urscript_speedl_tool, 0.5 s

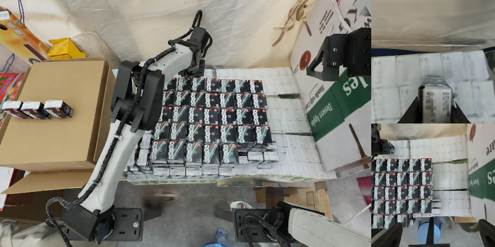R 283 250 230, 1 89 46, 100 0 -3, 94. L 22 587 531, 5 87 48, 100 0 -9, 33. Camera 642, -1 90 43, 100 1 0

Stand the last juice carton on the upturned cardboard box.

speedl(in_tool([0.000, 0.000, 0.000, 0.00, 0.00, 0.00]), a=5) # right
rq_move(0) # right
speedl(in_tool([0.070, 0.000, -0.132, 0.00, 0.09, -0.11]), a=5) # left
rq_move(178) # left
